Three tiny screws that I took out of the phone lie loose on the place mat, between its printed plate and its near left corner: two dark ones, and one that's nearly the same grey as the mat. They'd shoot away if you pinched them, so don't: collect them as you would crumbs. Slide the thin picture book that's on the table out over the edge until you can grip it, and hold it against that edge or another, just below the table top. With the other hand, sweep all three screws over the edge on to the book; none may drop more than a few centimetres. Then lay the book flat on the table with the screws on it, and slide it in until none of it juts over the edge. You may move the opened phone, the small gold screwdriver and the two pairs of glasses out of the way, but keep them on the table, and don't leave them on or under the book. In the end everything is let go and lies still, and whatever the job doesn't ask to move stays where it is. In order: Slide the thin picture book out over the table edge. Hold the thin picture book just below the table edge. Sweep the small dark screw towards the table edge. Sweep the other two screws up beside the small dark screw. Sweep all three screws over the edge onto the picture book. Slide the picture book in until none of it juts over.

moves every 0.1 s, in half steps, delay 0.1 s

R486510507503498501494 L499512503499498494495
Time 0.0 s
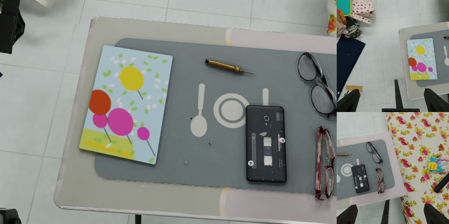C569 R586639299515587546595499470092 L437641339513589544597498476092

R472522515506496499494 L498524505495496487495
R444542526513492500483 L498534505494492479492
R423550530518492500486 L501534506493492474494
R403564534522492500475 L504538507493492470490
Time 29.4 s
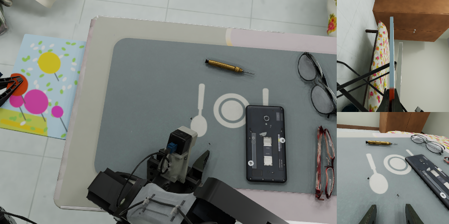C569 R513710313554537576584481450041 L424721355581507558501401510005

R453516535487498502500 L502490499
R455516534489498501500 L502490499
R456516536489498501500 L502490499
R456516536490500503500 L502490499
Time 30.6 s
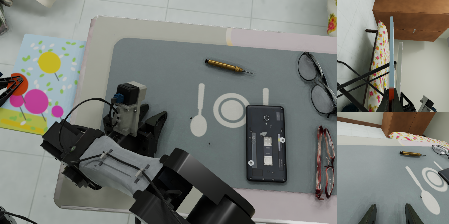C569 R493710332557539573582471451041 L424721355581507558501401510005

R473516518489500501500 L502490499
R484516508491500505500 L502490499
R494504496491500505500 L502490499
R498492492494500505500 L502490499
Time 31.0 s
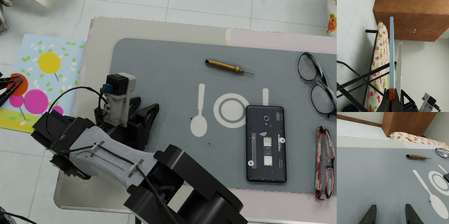C569 R490710335557540572582469452041 L424721355581507558501401510005

R504478487498500510500 L502490499
R511462481503500514500 L502490499
R513452478506498517500 L502490499
R508440480512498523500 L502490499
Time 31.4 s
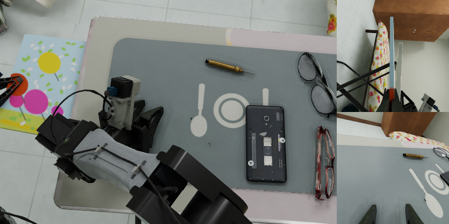C569 R493709333557540572582469452041 L424721355581507558501401510005

R498442487510498520500 L502490499
R492454493506498515500 L502490499
R489470497503498510500 L502490499
R489476497500498509500 L502490499
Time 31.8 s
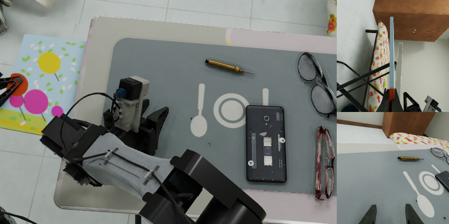C569 R495705332555540573583475451041 L424721355581507558501401510005

R489476497500498509500 L502490499
R489476497503498510500 L502490499
R489478497502500508500 L502490499
R493484499 L502490499
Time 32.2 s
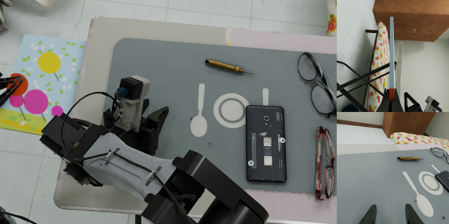C569 R494703332554541574584477451041 L424721355581507558501401510005

R493492499 L502490499
R491494500 L502490499
R492492502 L502490499
R492492502 L502490499
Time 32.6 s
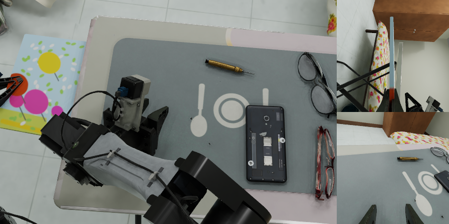C569 R494703331554542573584477451041 L424721355581507558501401510005

R495494503 L502490499
R498496501 L502490499
L502490499
L502490499
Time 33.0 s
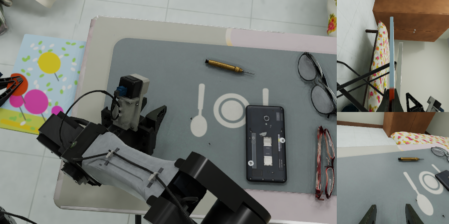C569 R494702332554542573584479450041 L424721355581507558501401510005

R514498493499498498500 L502490499
R528498485499496498500 L502490499
R557500471495492494500 L502490499
R579508462491490487500 L502490499
R574514464486492482500 L502490499
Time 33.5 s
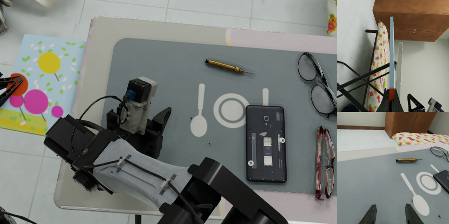C569 R498699328549541577587485452041 L424721355581507558501401510005

R580516463485492479500 L502490499
R586518465486492482500 L502490499
R592518460485492480500 L502490499
R594516459484490481500 L502490499
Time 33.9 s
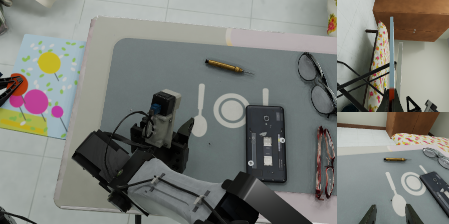C569 R508699323548541577588482456041 L424721355581507558501401510005

R595518458484490481500 L502490499
R594520456483490480500 L502490499
R594520456482490478500 L502490499
R592522455482488478500 L502490499
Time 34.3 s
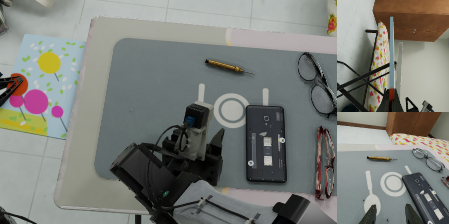C569 R521698318546541579589479459041 L424721355581507558501401510005

R590522456482488478500 L502490499
R591522453482488478500 L502490499
R586524454480488479500 L502490499
R572524461481490481500 L502490499
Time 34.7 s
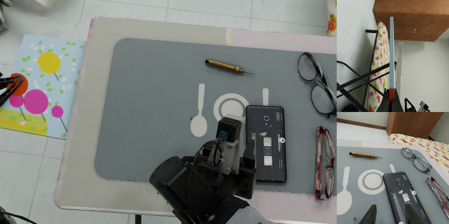C569 R534697312544541580590475464041 L424721355581507558501401510005

R558526468482490482500 L502490499
R551528472485490483500 L502490499
R539528475486492485500 L502490499
R527528482486494485500 L502490499
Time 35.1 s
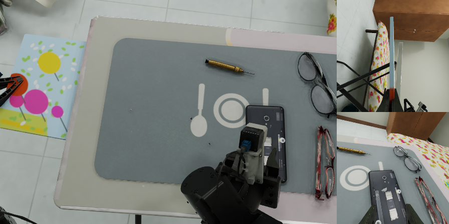C569 R542697308542541581590472467041 L424721355581507558501401510005

R516526487487496488500 L502490499
R506530495488498490500 L502490499
R500534500489498492500 L502490499
R495538503489500492500 L502490499
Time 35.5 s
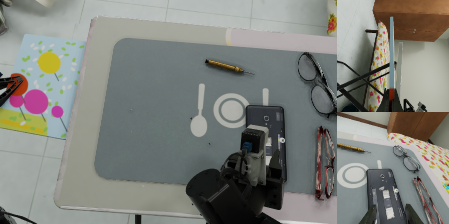C569 R542698307542542580590468470041 L424721355581507558501401510005

R495530503492500493500 L502490499
R494524505494500496500 L502490499
R492522506 L502490499
R488524508 L502490499
